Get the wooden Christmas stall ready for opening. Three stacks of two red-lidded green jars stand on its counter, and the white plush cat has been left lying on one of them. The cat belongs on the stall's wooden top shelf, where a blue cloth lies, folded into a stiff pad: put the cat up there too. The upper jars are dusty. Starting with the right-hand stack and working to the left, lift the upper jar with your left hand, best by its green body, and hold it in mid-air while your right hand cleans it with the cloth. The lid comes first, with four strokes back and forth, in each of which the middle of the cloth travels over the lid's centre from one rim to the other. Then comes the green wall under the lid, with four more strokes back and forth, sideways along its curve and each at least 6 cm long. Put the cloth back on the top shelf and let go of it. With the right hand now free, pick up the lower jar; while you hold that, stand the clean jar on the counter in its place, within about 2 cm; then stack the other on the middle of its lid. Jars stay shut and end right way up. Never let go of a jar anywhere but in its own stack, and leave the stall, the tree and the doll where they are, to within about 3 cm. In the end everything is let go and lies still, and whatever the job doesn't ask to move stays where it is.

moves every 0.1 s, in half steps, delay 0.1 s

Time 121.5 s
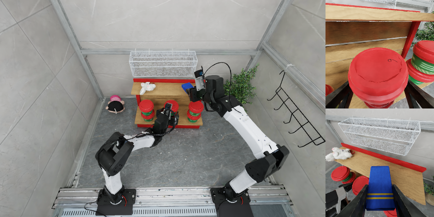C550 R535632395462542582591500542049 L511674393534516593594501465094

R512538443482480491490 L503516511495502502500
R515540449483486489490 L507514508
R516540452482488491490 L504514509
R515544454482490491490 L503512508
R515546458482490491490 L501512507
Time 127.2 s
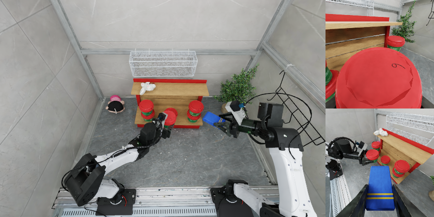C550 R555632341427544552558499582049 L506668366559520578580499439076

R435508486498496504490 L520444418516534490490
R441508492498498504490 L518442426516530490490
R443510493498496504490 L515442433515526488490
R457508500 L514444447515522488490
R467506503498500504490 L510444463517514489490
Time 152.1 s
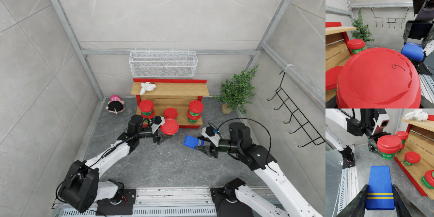C550 R537655328417545534539501592049 L506664349595517527528499404076

R535448559490542497490 L464510540504456497490
R536448557492542498490 L470506536504462497490
R530448563497542501490 L470506532504464497490
R520448569501540503490 L471506530505464498490
R515448575504540505490 L470506527506464497490
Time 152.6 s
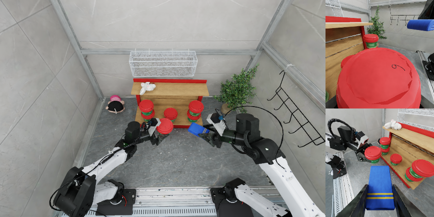C550 R542644337426545550556501583049 L501668353587518546547499412076

R510456589506544505490 L466506530506460497490
R505460598508546506490 L460506533506456497490
R502470591506542505490 L463500532506460497490
R502468596506546505490 L459498535509458496490
R503466598508548506490 L456498536510454494490
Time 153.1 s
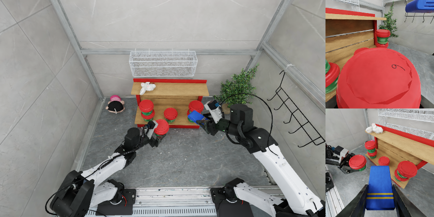C550 R542640353439546564573501568049 L495673356575520563565499424076

R502466587508542506490 L461498532509460496490
R505470590506544505490 L457504534506458497490
R505470595506546505490 L456508538506454497490
R504470583508542506490 L460508533506458497490
R500474586506542505490 L458510532506458497490
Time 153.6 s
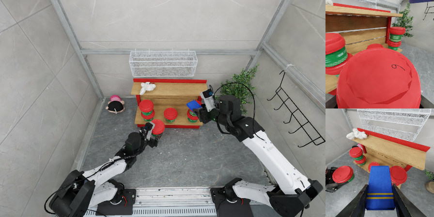C550 R540638369455547576586500551049 L489678359559520578580500440076

R499476588506542505490 L455508535506454497490
R499472580508538506490 L458502532507458495490
R495480583506534505490 L465502529506464497490
R494484585506530505490 L469504525506468497490
R489482582506526505490 L474506520505474498490
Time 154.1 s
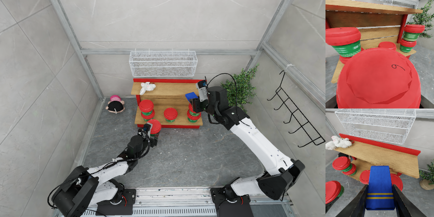C550 R538637385471547584594499533049 L483681362541519589591501458076

R494494585504526505490 L483508516504482497490
R499498588505526503490 L491506513503488499490
R502498587505526503490 L496502512503494499490
R498502587507522504490 L498500508
R492502588510518507490 L497498510
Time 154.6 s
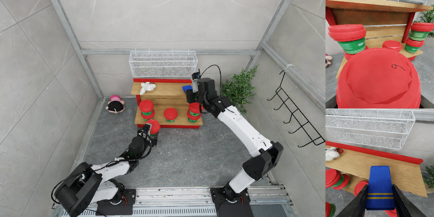C550 R535638399479547586597498525049 L482683363537519591593502462076

R494522571508514506490 L497498510
R495542554506510505490 L498498508
R502534526504508505490 L498498508
R508526511504508505490 L497498510
R511516506503508504532 L498500508
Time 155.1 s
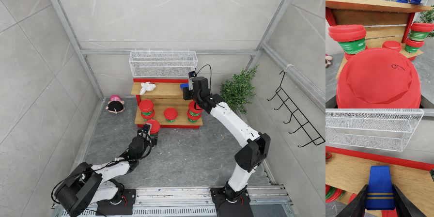C550 R533643409481545587598499522049 L482683363537519591593502462076

R512516499499508502532 L498498508
R513518496496508500528 L497498510
R513510496497508501500 L497500510
R510494480496508498500 L498500508
R509478466496506498500 L498500508
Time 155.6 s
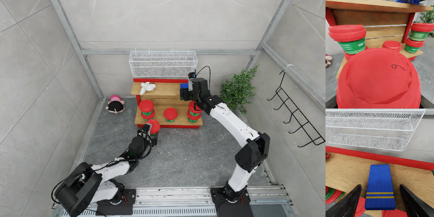C550 R533645408481545587598499522080 L482683363537519591593502462076

R517472441496508498500 L495498509
R526458421500510500500 L496498507
R527452406508510506500 L498498508
R528462404511510508500 L498498508
R523478426511510508500 L495498509
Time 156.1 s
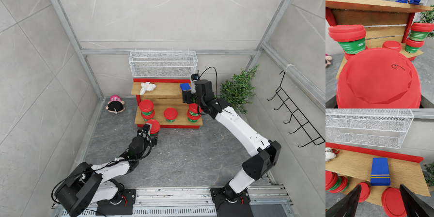C550 R535639396482546587598498521080 L482683363537519591593502462076

R513500437517510511515 L498500508
R507518438524508515515 L498498508
R506520454520508513508 L496500507
R506516463520508513500 L496500507
R506514471522510514500 L495500509
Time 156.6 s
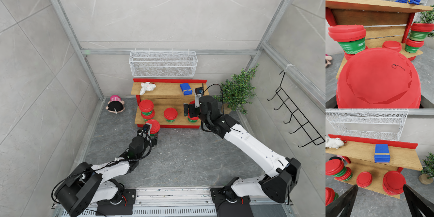C550 R537644381480539590598500522094 L482683363537519591593502462076

R508540459519508512500 L498498508
R506532467513508509500 L498498508
R502528470516508513500 L497498510
R501528467519508515500 L497498510
R502544458518506514500 L498498508
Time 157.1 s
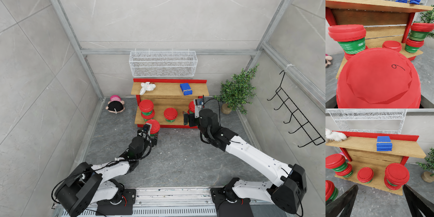C550 R537654373479534591597500523094 L482683363537519591593502462076

R490550468518504514500 L498498508
R478548482519502515500 L497498510
R469552491519502515500 L497498510
R477532497516502513500 L498498508
R475534500516502513500 L498498508
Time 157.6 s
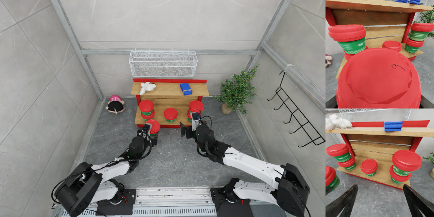C550 R532669366474529592596500527094 L482683363537519591593502462076

R471536499519502515500 L497498510
R466552496518500514500 L497498510
R464566495513498509500 L497498510
R468556497513498509500 L498498508
R467552499516498508500 L498498508
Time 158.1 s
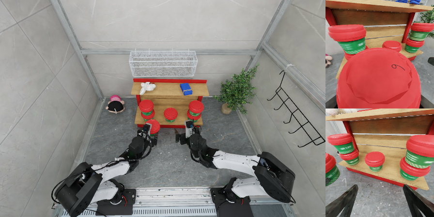C550 R525682365470525592595502531094 L482683363537519591593502462076

R479534498514500507500 L496498507
R484530510509500505500 L496496507
R488518519505502503500 L496496507
R487524525503500499500 L496496507
R484524526499498497500 L496498507
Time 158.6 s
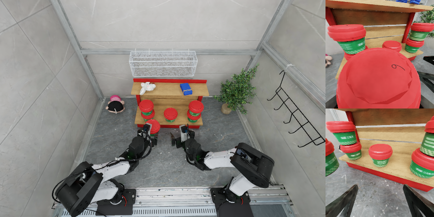C550 R520693365467523591594500534094 L482683363537519591593502462076

R487516525 L496498507
R491506518502500501500 L496498507
R493502517 L496498507
R497498519502504501500 L496498507
R499498524502506501500 L496498507
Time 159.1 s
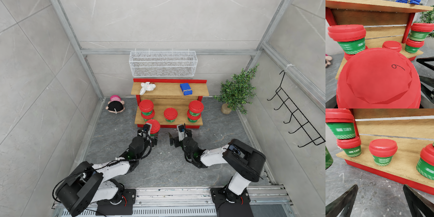C550 R518696369465525590593499536094 L482683363537519591593502463076

R500500525503506499500 L497496505
R501506523501506498500 L495496504
R503510520499506497500 L495496504
R502506513 L497496505
R503506508 L497496505
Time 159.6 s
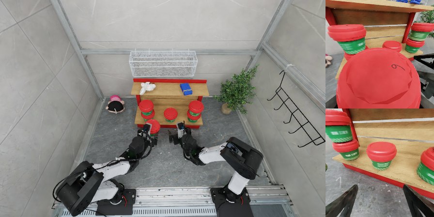C550 R517695372467524591594500534094 L482683363536519591593502463076

R504510505 L497496505
R504510505 L497496505
R504510505 L497496505
R504510505 L497496505
R504510505 L498496504
R504510505 L498496504
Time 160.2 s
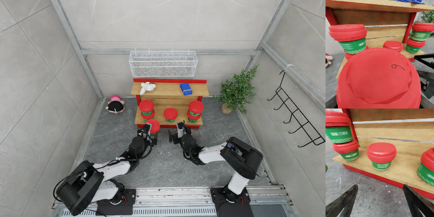C550 R517695372467524591594500534094 L482683364535519592593502464076

R504510505 L499496502
R504508505 L499496502
R505504503 L499496502
R504500502
R504500502
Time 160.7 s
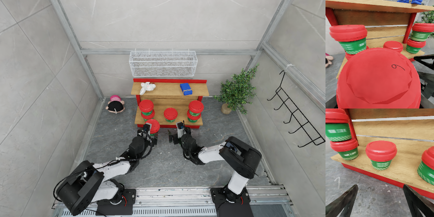C550 R517696373468525591594499534094 L482683364535518592593502464076

hold
hold
hold
hold
hold
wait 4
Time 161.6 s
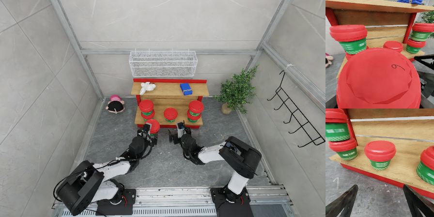C550 R518697373469525592594499533094 L482683364535518592593502464076

R494502508500498500500
R488504519498496499500
R480506543
R470508561497494496500
R467510573497494496500
R466514575496492495500
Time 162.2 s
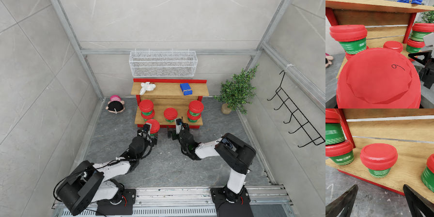C550 R515697382470525592595499531094 L482683364535518592593502464076

R475514548496492495500
R478512543496492498500
R478512543496494498500
R478508543
R482506534500496500500
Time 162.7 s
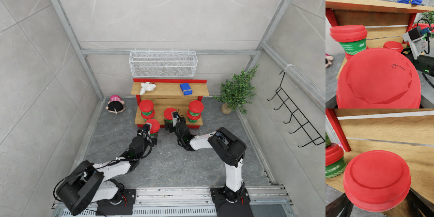C550 R511697394470525592595499531094 L482683364535518592593502464076

R490506515
R491508504
R492504498498496499460
R492502498498496499460
R494504499498496499460
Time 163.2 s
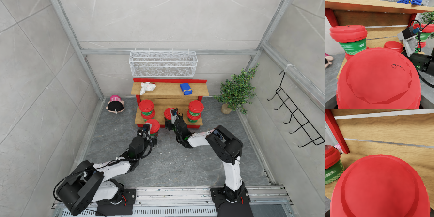C550 R510698398470525592595499531076 L482683364535518592593502464076

R494504499498496499460
R495502497498496499460
R495502497498496499460
R494496499502496501490
R494488499
R493456496508498506490
R493426496512498511490
R493422496512498511490
R501406476514500512490
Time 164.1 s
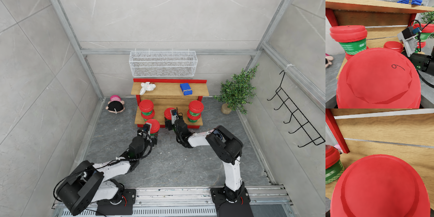C550 R510698398470525592595499531076 L482683364535518592593502464076

R508390459518502516490
R520384436521504520490 L503490506502498496490
R523380422524504524490 L507478513505496496490
R521388430523504525490 L508474515507496495490
R526404432517502520490 L522484523505496496490
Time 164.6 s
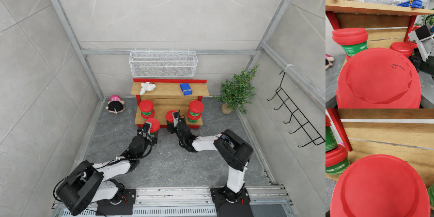C550 R514693388471527592595497531076 L482680365534516593594501465076

R533418432511500517490 L537500528
R534430434507500513490 L543508529499498497490
R541430438504500509490 L556512536
R547428445503498506490 L562510541499498497490
R551432450502498505490 L567512544
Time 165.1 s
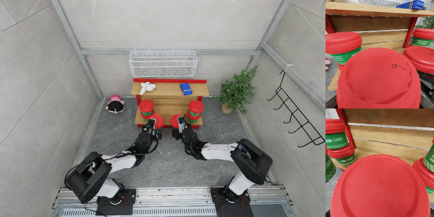C550 R521688375471529591595495532076 L489680371533516593594502466076

R552422453503498508490 L569514545498502499490
R549418453504498509490 L569520545
R545424458504498509490 L562524541496502500490
R535426468508498511490 L553526550496504500490
R524432476510498514490 L543526561495504502490
